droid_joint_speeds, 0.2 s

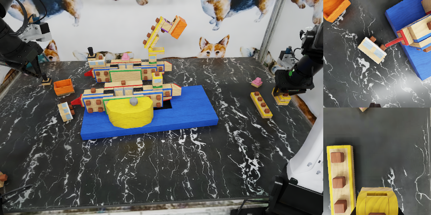R joints -29 105 76 -40 -10 -21, 381 -476 68, 37 -1 -93, -7 -100 -2, 32. L joints 1 93 91 -72 10 23, 345 279 196, 27 -17 -95, -41 -91 5, 0. Camera -158 -35 505, 74 -4 -67, -6 -100 0

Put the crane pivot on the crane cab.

[0.37, 0.07, 0.31, -0.27, 0.11, 0.29, 1.00, 0.00, 0.00, 0.00, 0.00, 0.00, 0.00, 1.00]
